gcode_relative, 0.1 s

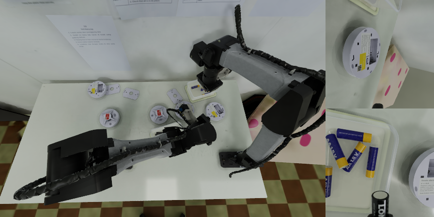R 332 -158 108, -1 -25 -97, -88 -46 13, 13. L 175 -134 120, 55 -68 -48, 28 -39 88, 0. Camera 45 73 627, 34 -1 -94, -1 -100 1

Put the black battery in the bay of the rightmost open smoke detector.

T1 G91 G1 X-4.9 Y-3.0 Z-0.7 A-0.3 B-0.5 C4.0 S0.0
